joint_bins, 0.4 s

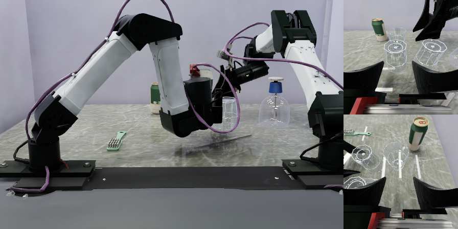R joints 4 145 123 -53 -69 -75, 507 -118 80, 2 94 -35, 100 -1 2, 86. L joints -64 136 58 85 -64 5, 349 -40 59, 100 1 5, 1 -100 1, 86. Camera -705 46 303, 97 -1 -23, -1 -100 0

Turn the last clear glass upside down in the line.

128 132 131 124 127 122 254 125 129 124 129 125 128 255
